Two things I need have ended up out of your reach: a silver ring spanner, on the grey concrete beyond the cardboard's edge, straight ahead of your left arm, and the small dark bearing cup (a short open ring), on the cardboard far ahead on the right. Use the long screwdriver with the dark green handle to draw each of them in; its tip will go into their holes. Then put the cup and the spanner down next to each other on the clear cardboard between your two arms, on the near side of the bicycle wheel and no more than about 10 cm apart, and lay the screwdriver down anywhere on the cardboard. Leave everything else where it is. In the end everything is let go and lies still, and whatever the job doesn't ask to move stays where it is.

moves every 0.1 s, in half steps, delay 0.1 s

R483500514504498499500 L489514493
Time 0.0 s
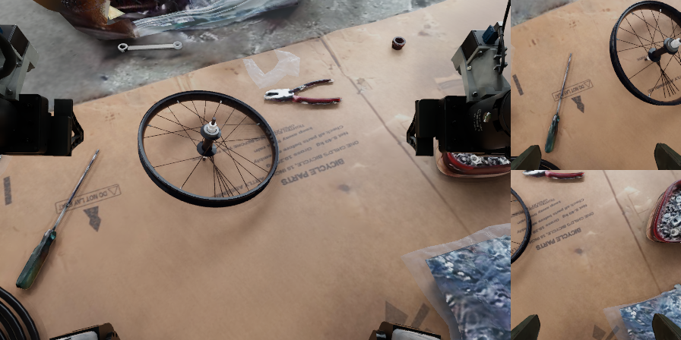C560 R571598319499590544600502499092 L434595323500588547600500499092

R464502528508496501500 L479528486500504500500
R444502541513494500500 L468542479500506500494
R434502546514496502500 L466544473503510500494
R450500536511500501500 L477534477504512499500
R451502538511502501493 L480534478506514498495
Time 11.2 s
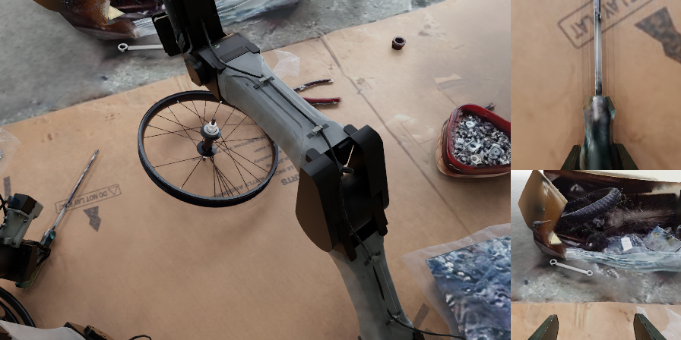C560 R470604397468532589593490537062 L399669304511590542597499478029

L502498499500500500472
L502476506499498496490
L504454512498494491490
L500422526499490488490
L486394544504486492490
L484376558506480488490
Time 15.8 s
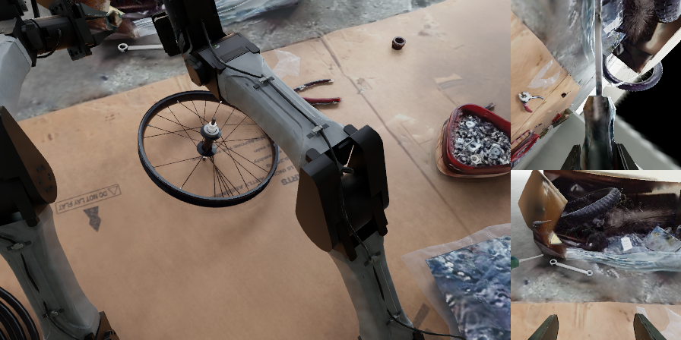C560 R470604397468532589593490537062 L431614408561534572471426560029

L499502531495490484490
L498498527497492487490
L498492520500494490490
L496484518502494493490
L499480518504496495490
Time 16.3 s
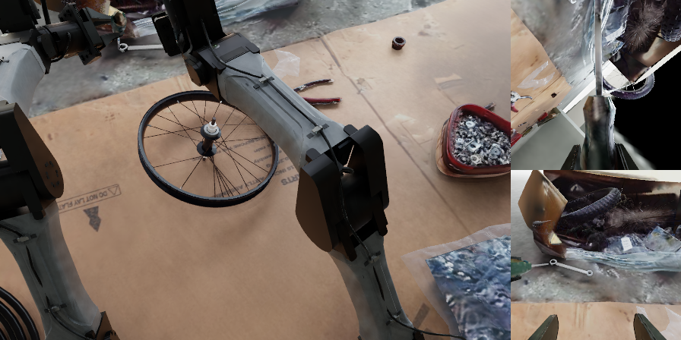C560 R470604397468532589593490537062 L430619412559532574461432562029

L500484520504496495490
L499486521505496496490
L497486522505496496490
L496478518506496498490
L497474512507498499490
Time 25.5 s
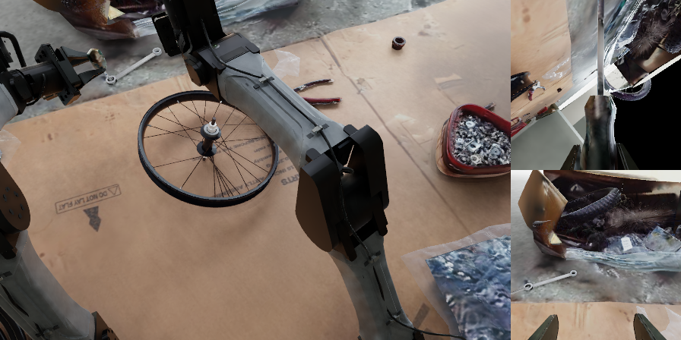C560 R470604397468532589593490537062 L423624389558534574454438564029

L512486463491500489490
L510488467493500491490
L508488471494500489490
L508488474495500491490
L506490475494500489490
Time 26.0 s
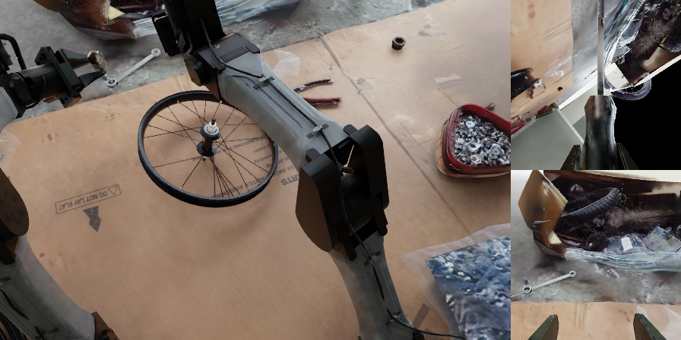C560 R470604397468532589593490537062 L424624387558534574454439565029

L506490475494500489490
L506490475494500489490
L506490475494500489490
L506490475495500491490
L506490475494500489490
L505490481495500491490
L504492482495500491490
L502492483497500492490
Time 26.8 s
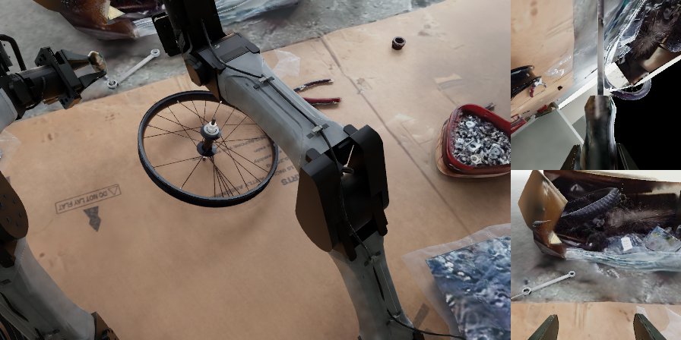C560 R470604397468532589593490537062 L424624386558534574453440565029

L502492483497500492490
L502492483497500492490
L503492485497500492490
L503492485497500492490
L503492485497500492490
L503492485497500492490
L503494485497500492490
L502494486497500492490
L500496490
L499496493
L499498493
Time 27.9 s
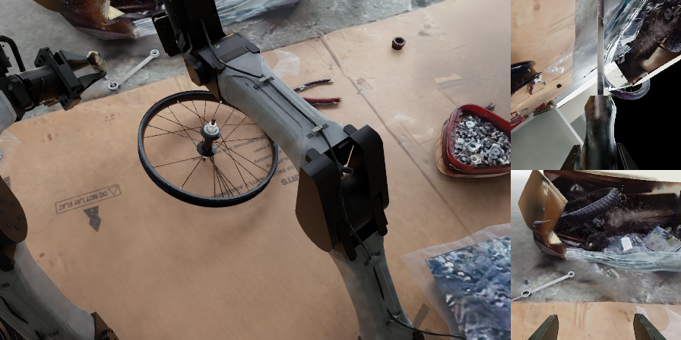C560 R470604397468532589593490537062 L425623385558534574452441565029

L499498493
L499498493
L499498493
L499498493
L501498494
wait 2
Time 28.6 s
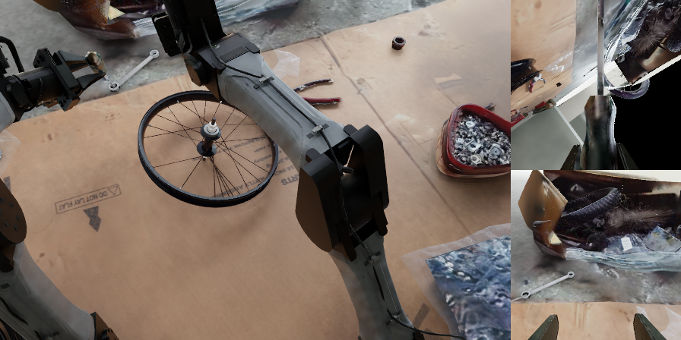C560 R470604397468532589593490537062 L425623384559533574451442565029

hold
R507492487496504508500 L502500496
R515482473491506515500 L502500493
R528468451484512528500 L503500490
R538436432481516538500 L501500489
R532412440493514536500 L499500493
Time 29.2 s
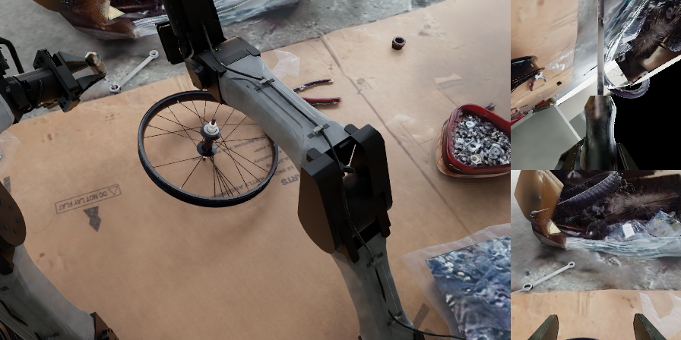C560 R473609392470541586594499533062 L425622383560533573450443566029

R531396435494516541500 L501494494
R534414430488518540500 L499488493
R529442442489516534500 L499486493
R532438437487518538500 L499470493502502503490
R540438428482520542500 L499456493
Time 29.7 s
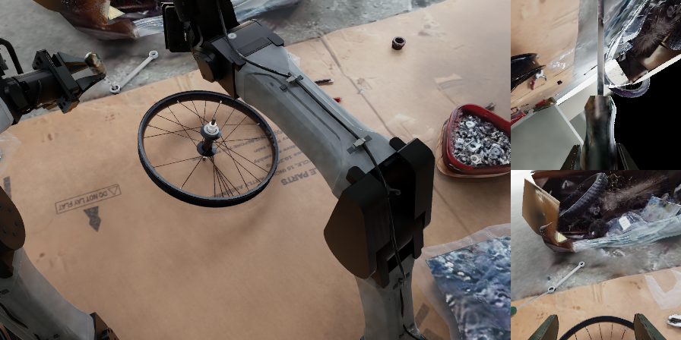C560 R477597382470542586595521523062 L426621382560533573451443566029

R545426417480522546500 L498428494507506502490
R545410414482524552500 L498406494510508503490
R545410412481524553500 L512394496518512506490
R545416414481524553500 L523374500531516514490
R538420422482524552500 L547380499538520516490
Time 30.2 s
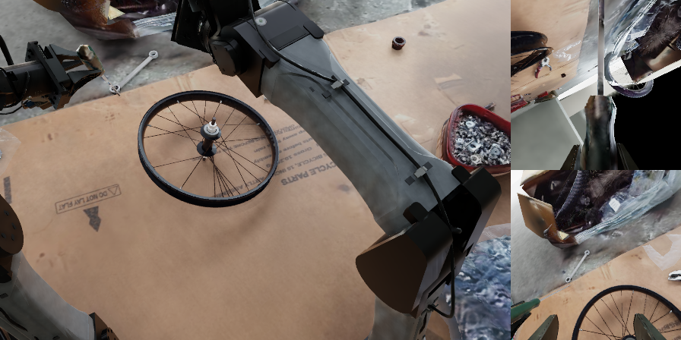C560 R486588367472551582589545503062 L427614378563535569450451571029

R530418428485522552500 L568388500542524518490
R520422441493516546500 L568410500536522517490
R516430449492514545500 L578422500535522516490
R515440451489514541500 L581426500536522517490
R511446456489514539500 L579434497534520514490
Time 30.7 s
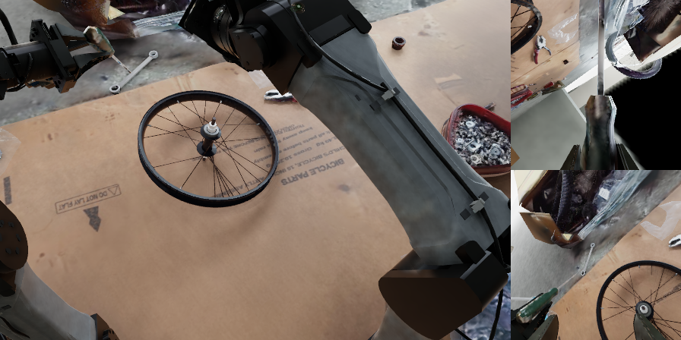C560 R490581357471555578576563485062 L439602378569529566459441569029

R509448460491514540500 L585442495531520514490
R508448461490516543500 L585448492527520512490
R508450461491514540500 L579452494526518510490
R508450461491514540500 L581450493527518512490
R508450458489514541500 L582448492529518511490
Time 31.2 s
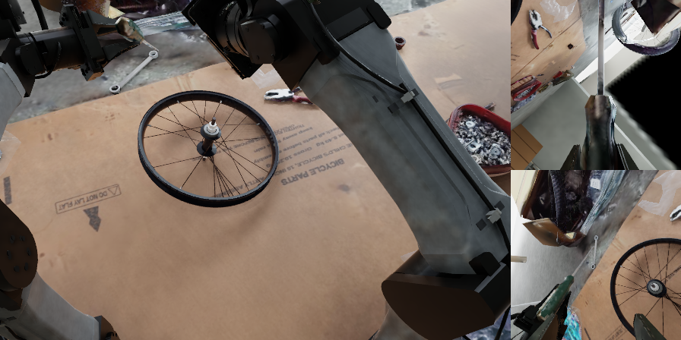C560 R490579353468557576561573470062 L455595376577525559469434568029

R508452461489514539500 L576450494527516512490
R509450460488516543500 L578452490529514511490
R511452459486518547500 L580454489529512511490
R510454464491514537500 L559458492526506510490
R512454463489514539500 L556464487523504510490
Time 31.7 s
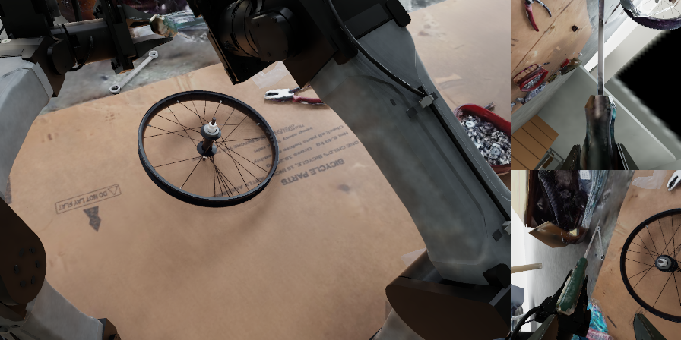C560 R490577349464559572541580455062 L471590373583522551478428566029

R513458462487514538500 L551470488523502510490
R513458465490514536500 L545474490520502510490
R512456470493512531500 L542472492520500510490
R514460472497510525500 L535472496522498508490
R513464475497508522500 L535472496522498508490
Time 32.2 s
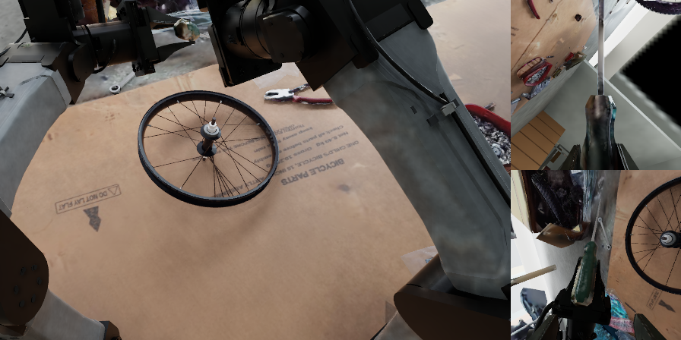C560 R489575345460559570524580446062 L479589370584522549481426565029

R514466476499506518500 L532472495522500508490
R514472479498504514500 L524474499521498507490
R512478483500502510500 L520474500521498507490
R511478484501502507500 L520474500519498508490
R512478486502502506500 L522472498521498507490
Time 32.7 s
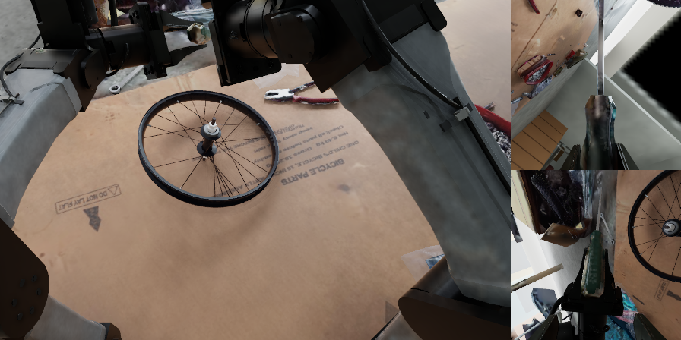C560 R489573344458559569518580443062 L484589368585521548482426565029

R512478486504502505500 L523472497522498508490
R512476486504500505500 L520472500521498507490
R513476487504500505500 L514472505521498507490
R513476487504500505500 L509474505521498507490
R513476487505500504500 L508474507521496507490
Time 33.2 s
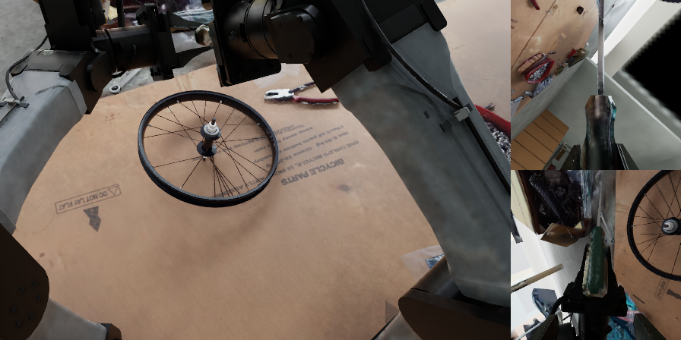C560 R489573344458559569518580442062 L486589367585521548483425564029

R513476487505502504500 L508474507521496507490
R513476487505502504500 L506474505521498507490
R513476487505502504500 L506472505521498507490
R514476489505502504500 L506472505521498507490
R516476488505502504500 L508472504519498505490
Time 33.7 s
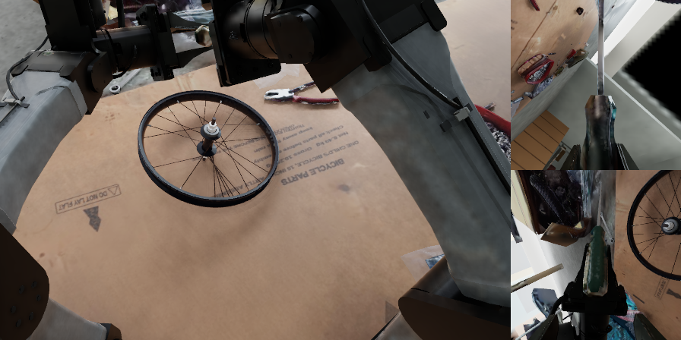C560 R489573344458559569517580443062 L486589367585522548483425564029

R514478489 L508472504519498505490
R511482491 L506472505521498507490
R509486493 L506472505521498507490
R509486493 L508472504521498507490
R511486494 L506472505521498507490
R511486494 L508472504521498507490
R509486493 L508472504521498507490
R509486493 L506472505521498507490
R509486493 L506472505521498507490
R509486493 L506472505521498507490
R509486493 L506472505521498507490
R509486493 L506472505521498507490
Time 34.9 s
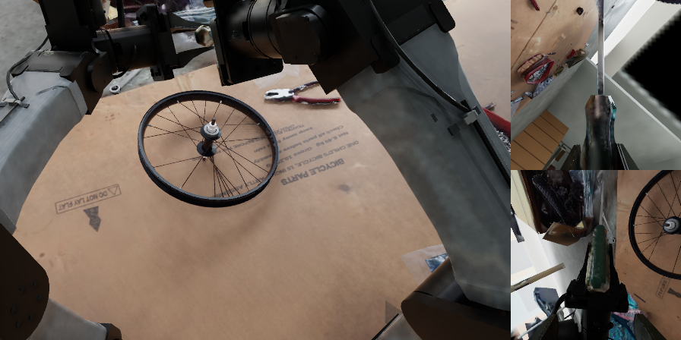C560 R490572343458558570517581443062 L486589368585522548483425564029

R509486493 L506472505518498506490
R509488493 L504476502514498505490
R508492497 L502478503510498503490
R504498499 L501480504510500503490
L501482504508500501490
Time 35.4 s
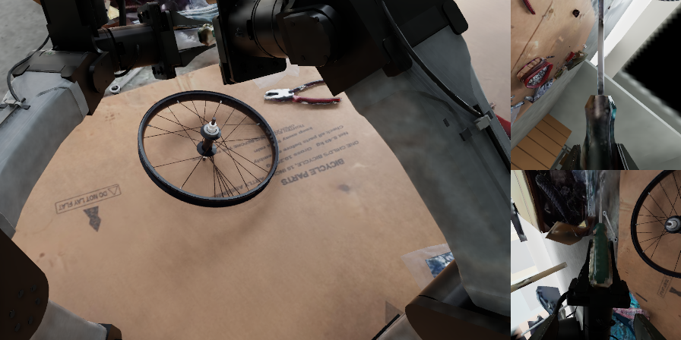C560 R490570342457557570516581444062 L487588368584521550484422560029

L501482504508500501490
L502482503508500501490
L502482503508500501490
L500482503507500499490
L501482502506500501490
L501484502
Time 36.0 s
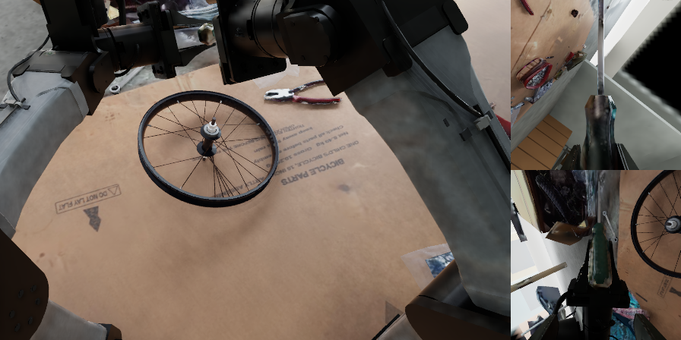C560 R490570342457557570516581444062 L487587368584521550484421559029

L501484502
L501484502
L501484502
L501484502
L501488502
L501494502
hold
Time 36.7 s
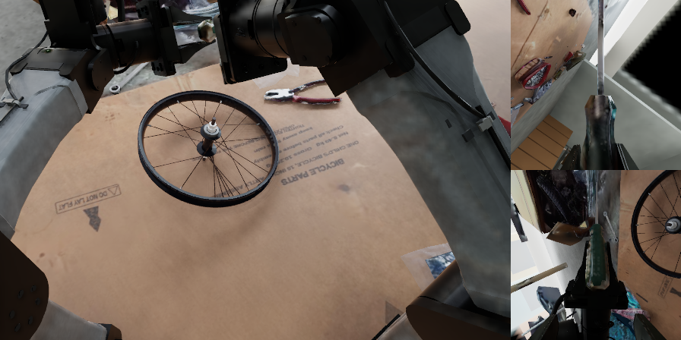C560 R491570342457556571516582444062 L487586368584520550484420558029

L498496501
hold
R499510511
R496516521
R491524535500500500492
R486532544500498500492
R481540548497496500494
R476548544495494496500
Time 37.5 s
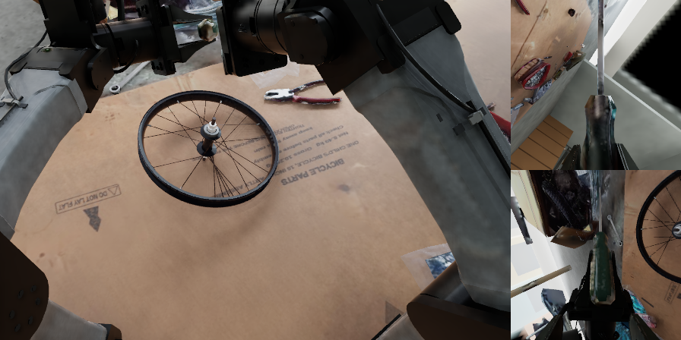C560 R491571347458554573512583446054 L487585368584520550484420558029

R474550541494494495500
R471548535494494495500
R473544531495494496500
R475540527495494496500
R477540526494494495500
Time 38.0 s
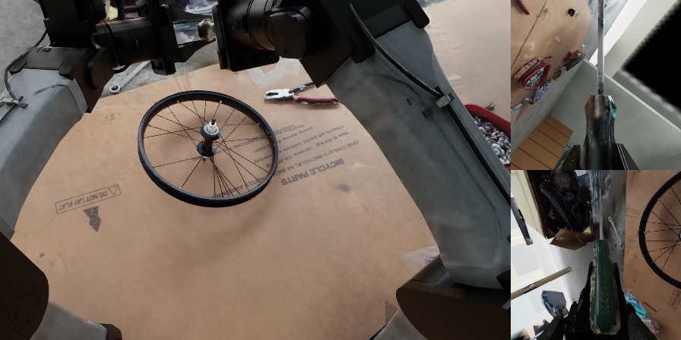C560 R489575352458554573512583445053 L487585368584520550484420558029

R475540527496494495500
R476536528496494495500
R478532524496494495500
R480530520495494496500
R482524516498494497500
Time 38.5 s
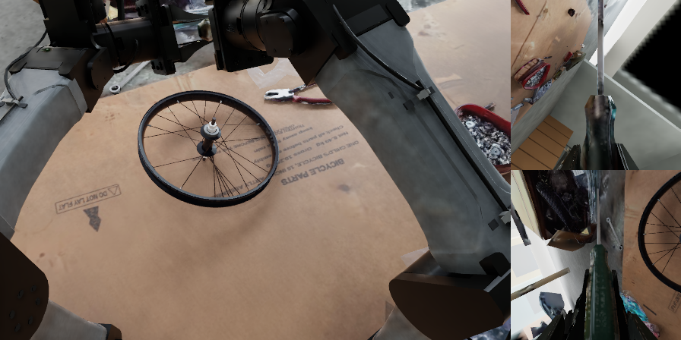C560 R488578355459556572514582444053 L487585368584520550484420558029

R484516512499494498500
R484516512499494498500
R486516511499494498500
R486516511499494498500
R486518511498494497500
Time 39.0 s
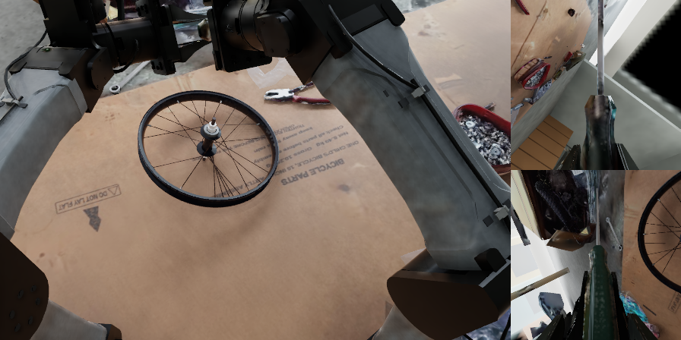C560 R488578355458555572513582445053 L487585368584520550484420558029

R487518510498494497500
R486518511498494497500
R487518510498494497500
R487518510498494497500
R486518511498494497500
R486518511498494497500
R483520511498494497500
R480522510496494498500
R479524512496492498500
R474526512495492496500
R476526511495492496500
R477524513498494497500
R479514509499494498500
R481512508499494498500
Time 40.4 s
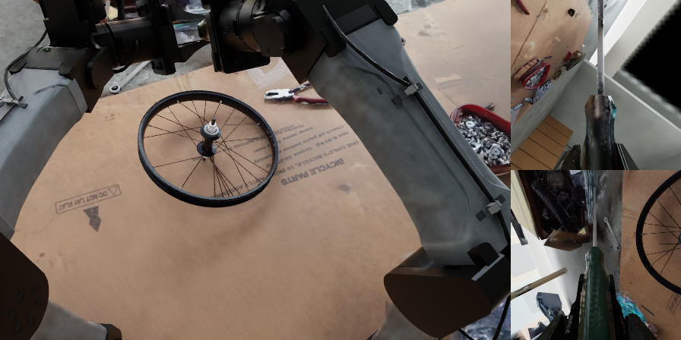C560 R487580355458557571514581444053 L487585368584520550484420558029

R483512508499494498500
R485514509499494498500
R483512508499494498500
R481514508499494498500
R481512508499494498500
R482512509499494498500
R482512509499494498500
R482512509499494498500
R482512509499494498500
R482512509499494498460
R485510507499494498460
R490504503500496500469
R494504502499496498472
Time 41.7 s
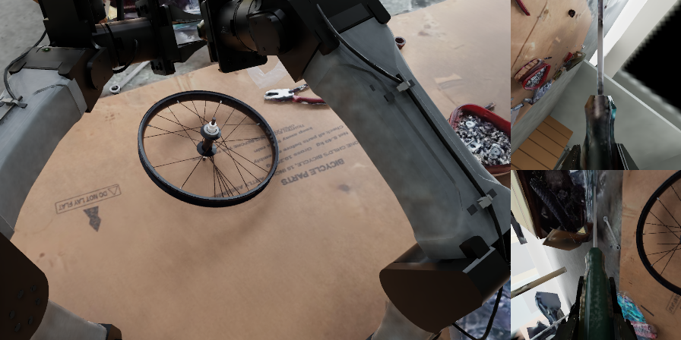C560 R486581356458557571515581444029 L487586368584520551484420558029

R494504502499498498472
R494504502500498500472
R494504502 L503500500502500499522
R494506502 L503500500502500499522
R494506502 L502502499500500500518
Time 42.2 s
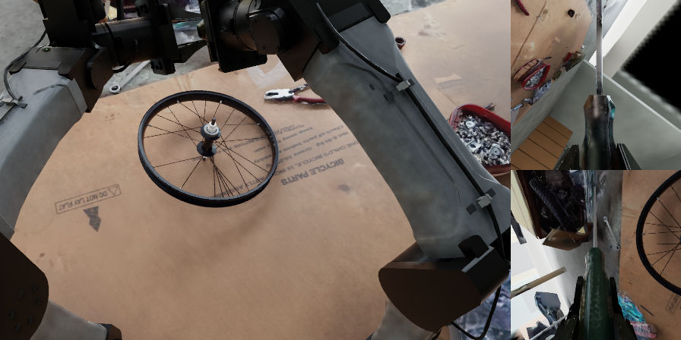C560 R486581357458557570515581443029 L487585368584519551484419556049

R496504501 L503506498
L502506499
L502506499
L486504488
L470502478
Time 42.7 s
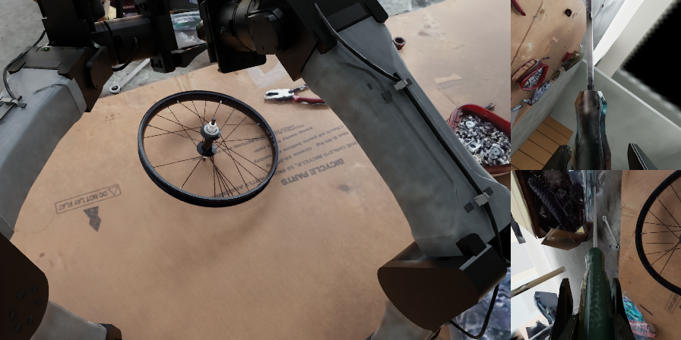C560 R485581357457557570515581443029 L487584368584519551484419557049

L451498467498502501500
L433498463501502504500
R521504507498502501490 L424512468504504512500
R541502514500506503490 L423522476508506517500
R564500521501510507490 L429522494517508525506
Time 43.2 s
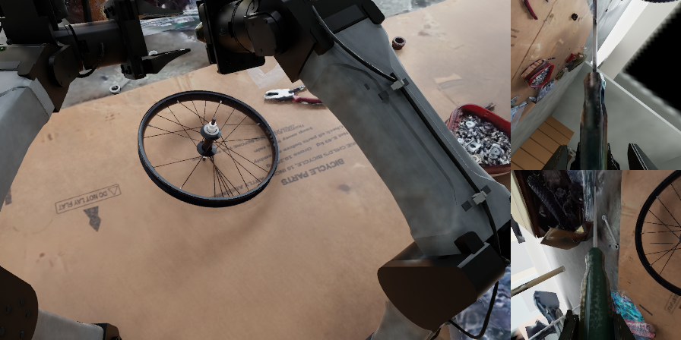C560 R486584358457558569516580442029 L474584362583524551487421559049

R585490525501516512490 L436524509525510532506
R576472509504514512490 L454530518522510528500
R575460505505512514490 L457546526521508530500
R578458505507512515490 L458550528518508529500
R585464512505514516490 L453550531517506532500
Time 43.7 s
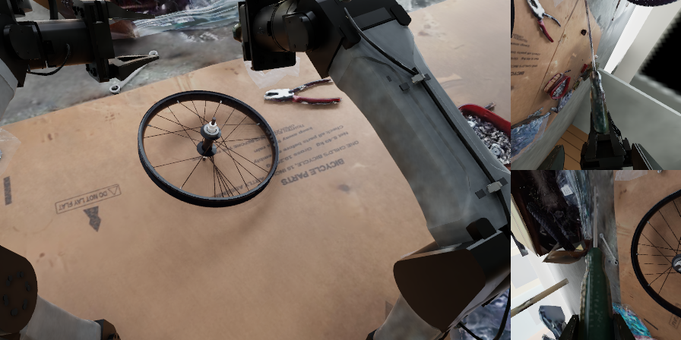C560 R501587365462558572507579439029 L465586363581532550504414550055

R564468504505512514490 L462544529515502526500
R561470503505512514490 L459548529514502527507
R568470506504512515490 L455552530511502530507
R579470510504514518490 L446560535511500534500
R565468505505514514490 L455556530508500527500
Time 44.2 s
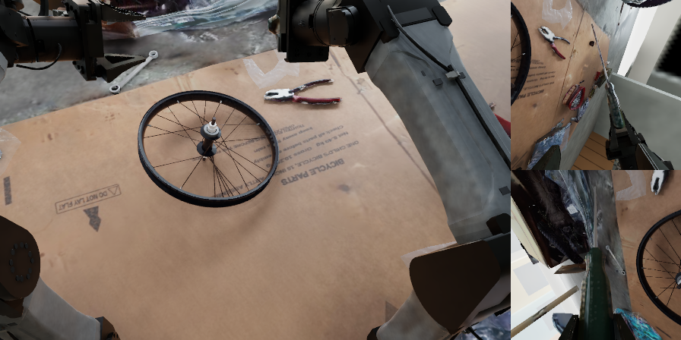C560 R516589371466557575497579438029 L458589367576540551520411540061

R560468502505512514490 L457556529506500528500
R566466504505512514490 L454556528508500529500
R575466508505514516490 L446560532509500534500
R562468505505512514490 L454556526505498526500
R558472506505512514490 L452556527505500526508
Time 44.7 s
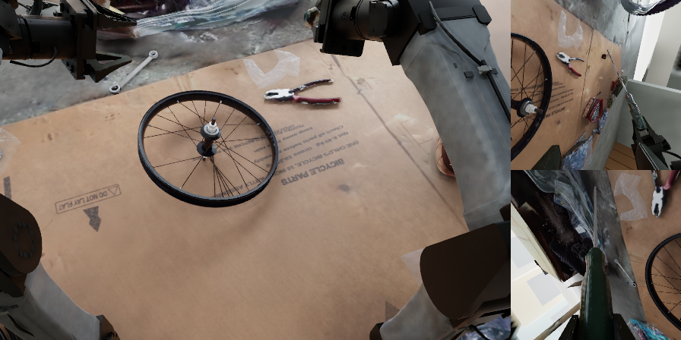C560 R531588376471556578486578439029 L452594371570547553535412532061

R561476511504512515490 L451558528505500529508
R571482516502514516490 L445564530506500534500
R558484513501512512490 L454560523502498526500
R558488519501512512490 L453560521502500526500
R560490525501512514490 L450560524504500528500
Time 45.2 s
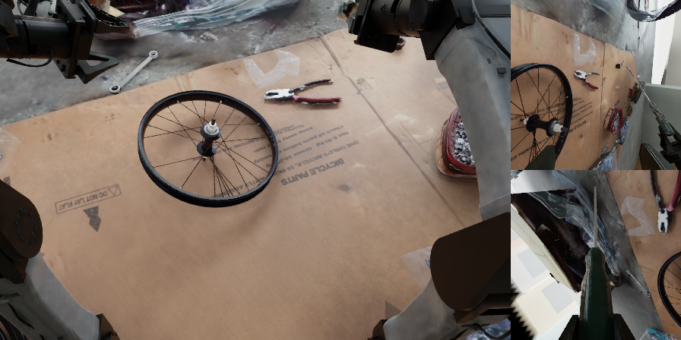C560 R543588379475554580477577441029 L447598375563553556549416524069

R570486532502514516490 L442566530505500532500
R557478524504512512490 L453560524502498526500
R557474524507512512490 L451558525504498528507
R559474527507512512490 L447560526505500532507
R566478532505512514490 L441568528503500533500
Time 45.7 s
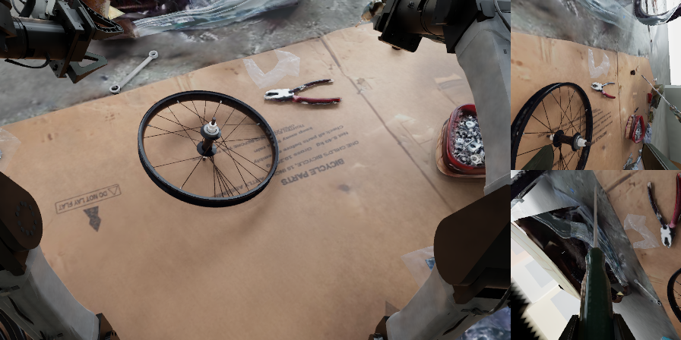C560 R556590384479554581467575442029 L440603379555558560563424516075

R577486537505514514490 L432574533507500538500
R577492537504514515490 L429574535509500541500
R558490529504512512490 L438568528507500535500
R553492532504510512490 L434580526504500538508
R554494537506510511490 L428592528505500542508
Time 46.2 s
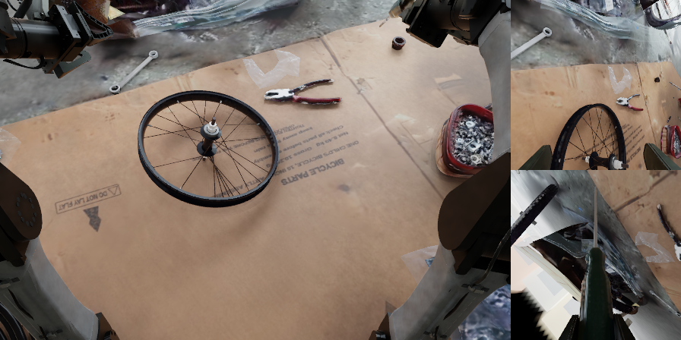C560 R571594392484554582458572445029 L431606385543560567579439505079

R559502543506512511490 L422606530504500548507
R561512546506512511490 L418616528502500549500
R558514546504512512490 L425620531500500546500
R557512544504510512490 L429620530499498544500
R554504539505510509490 L440624534497498538500
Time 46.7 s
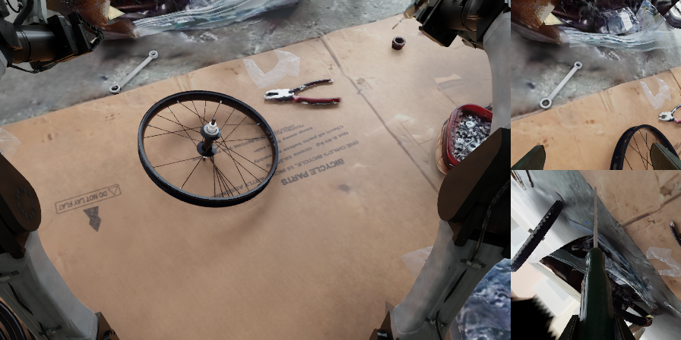C560 R583601401487554583450569448029 L420615395526559577593465495085

R548502536505510509490 L450628536494498535500
R539498528506508508490 L461634541493496531500
R533496523505508509490 L472636542491496527500
R521488514505504506490 L478636540488496524500
R512480506505502504490 L488628537489498521500
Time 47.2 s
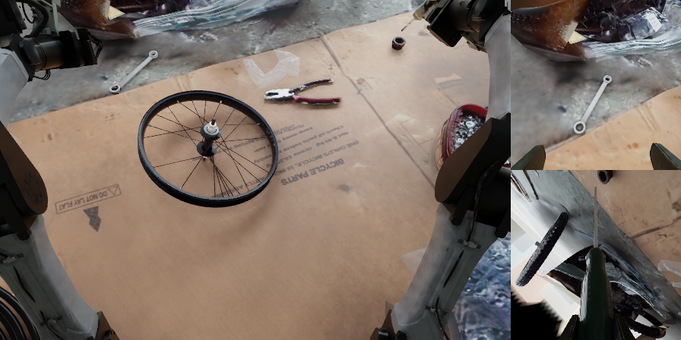C560 R591606407490553584446568451029 L412629405514557581599484494085

R506476501505502504490 L495602532491500517500
R504476499505502504490 L495580529494498515500
R504476499505502504490 L494562528497498512500
R504476499505502504490 L494558525497498512500
R504476499 L496562518495498509500
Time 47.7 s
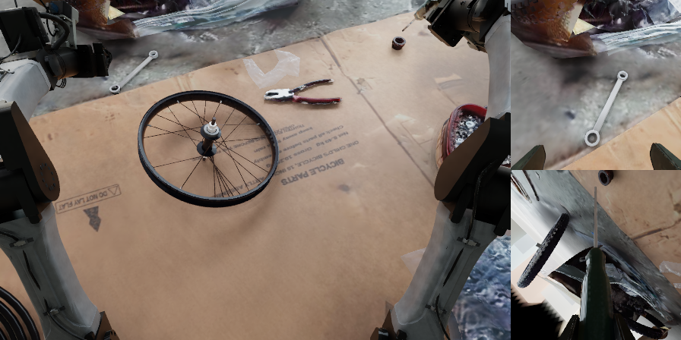C560 R591606408490553584446568451029 L411638411510557582599493492085

R504476499 L499558511493498508500
R504476499 L499556508492498506500
R504478499 L499554511492498506500
R502484499 L500554513493498508500
R500490500 L500558513493498508500
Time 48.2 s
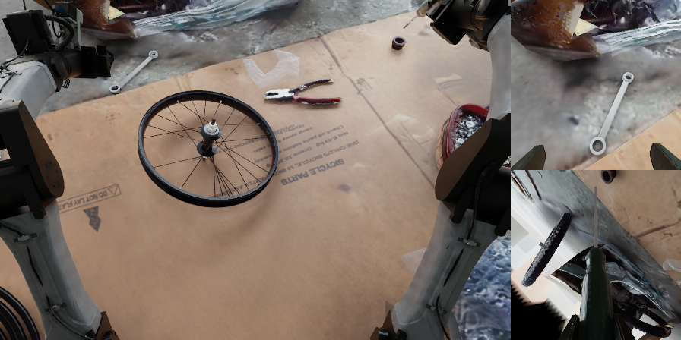C560 R591604408490552585444568452029 L411641414508556582600497492085

R500490500 L500558510492498506500
R500490500 L501554507492498503500
R500490500 L500548503492496503500
R500490500 L500546500491496502500
R500490500 L502546499491496502500
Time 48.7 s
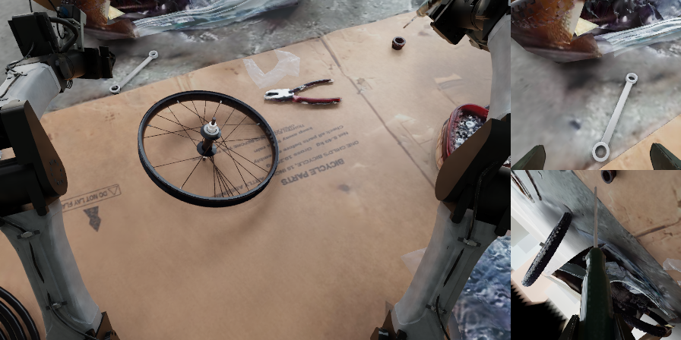C560 R591604408490552585444568452029 L411643415507556583600499492085

R500490500 L502544499491498502500
R500492500 L502546499491498502500
R500492500 L502546499493498501500
R500494500 L503546500493498501500
R500494500 L503546498490498500500
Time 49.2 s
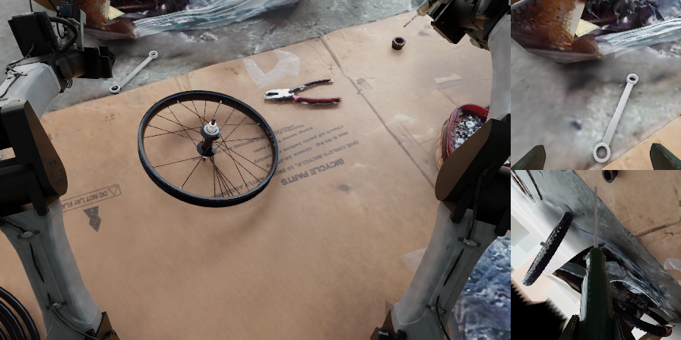C560 R591604408490552585444568452029 L410642416507555583600500492085

R500496500 L503550498490498500500
L503548498490498500500
L505550496490498500500
L503550498490498500500
R500500500 L500500500500500500500
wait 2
L499506498
